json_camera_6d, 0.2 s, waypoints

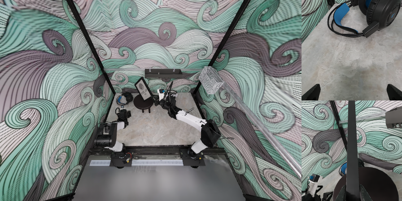R 16 -37 751, -74 -51 45, 66 -38 65, 15. L -296 131 939, -29 -30 91, 95 -17 24, 88. Camera 878, 0 -64 -76
{"right": {"position": [0.016, -0.037, 0.751], "rotation": [0.158, -0.773, -0.614, 0.659, -0.381, 0.649], "gripper": 0.015}, "left": {"position": [-0.296, 0.131, 0.939], "rotation": [-0.083, -0.939, -0.334, 0.955, -0.171, 0.243], "gripper": 0.088}}

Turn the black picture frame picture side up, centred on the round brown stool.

{"right": {"position": [0.016, -0.038, 0.751], "rotation": [0.500, -0.855, -0.135, 0.444, 0.120, 0.888], "gripper": 0.000}, "left": {"position": [-0.296, 0.131, 0.939], "rotation": [-0.083, -0.939, -0.335, 0.955, -0.171, 0.243], "gripper": 0.088}}
